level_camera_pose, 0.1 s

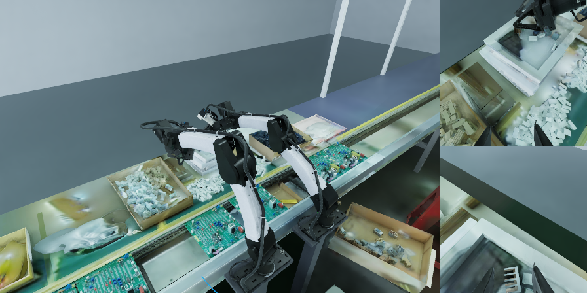R -90 694 1141, -78 53 33, 34 -8 94, 37. L -146 637 887, 11 67 73, 99 0 -15, 42. Camera 824, 0 56 83, 100 0 0
R478674535422553533534492594037 L464659472511567573599500485042

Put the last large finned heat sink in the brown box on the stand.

R478680535423556531534494594038 L464659472511567574599500485041
